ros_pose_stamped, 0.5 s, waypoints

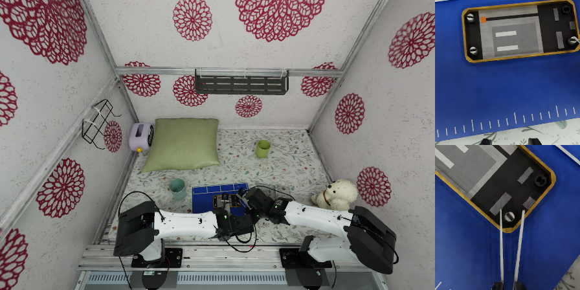R 189 -85 39, 36 30 -88, 69 -72 4, 10. L 134 33 78, 50 -4 -86, -6 -100 1, 28. Camera -132 71 868, 66 -1 -75, 0 -100 2
right_pose: {position: {x: 0.1889, y: -0.0849, z: 0.0389}, orientation: {x: -0.898, y: -0.368, z: -0.230, w: 0.071}}
right_gripper: {position: 0.0103}
left_pose: {position: {x: 0.1338, y: 0.0327, z: 0.0777}, orientation: {x: 0.965, y: -0.030, z: 0.262, w: 0.013}}
left_gripper: {position: 0.0279}

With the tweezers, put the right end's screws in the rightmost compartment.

right_pose: {position: {x: 0.1907, y: -0.0814, z: 0.0226}, orientation: {x: -0.903, y: -0.375, z: -0.203, w: 0.056}}
left_pose: {position: {x: 0.1338, y: 0.0323, z: 0.0777}, orientation: {x: 0.964, y: -0.035, z: 0.262, w: 0.013}}
left_gripper: {position: 0.0285}
